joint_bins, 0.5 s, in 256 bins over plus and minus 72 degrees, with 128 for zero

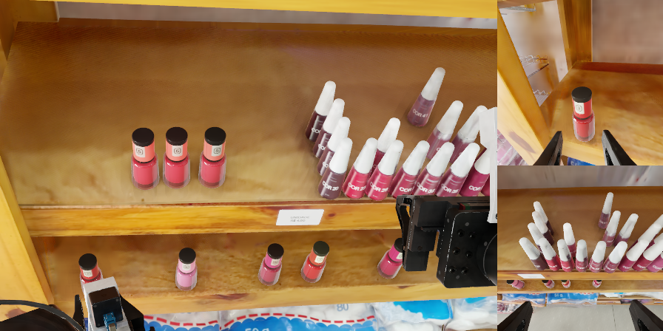R joints -18 51 65 -48 -16 -10, 276 -270 307, 84 2 -54, 1 -100 -1, 94. L joints -52 119 24 74 -68 -16, 320 80 49, 94 30 -13, 30 -95 -6, 40. Camera 0 -7 704, 63 -15 -77, -10 -99 11

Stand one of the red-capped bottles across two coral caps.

128 128 128 128 128 128 255 128 128 128 128 128 128 111
